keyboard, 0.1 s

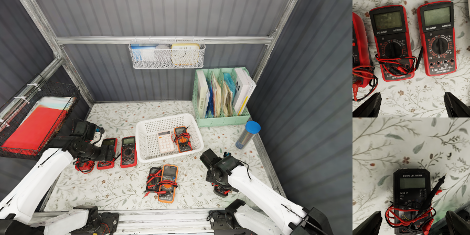R 221 727 206, 31 94 16, 89 -22 -40, 87. L -352 658 301, 1 96 28, 100 -2 2, 85. Camera 798, 0 77 63, 100 0 0

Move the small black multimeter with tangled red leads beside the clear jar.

-
